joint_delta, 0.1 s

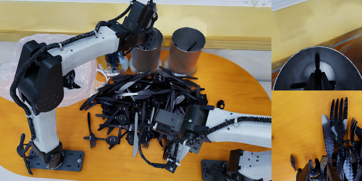R joints 71 77 45 -61 10 -83, 88 -142 41, 15 -10 -98, 44 90 -3, 26. L joints -38 113 93 -22 -13 -9, 460 3 160, 71 -27 -65, -38 -93 -3, 11. Camera -97 -1 711, 48 5 -87, 7 -100 -2

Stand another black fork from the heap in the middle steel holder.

R502509495528499502499 L501474457559502499497
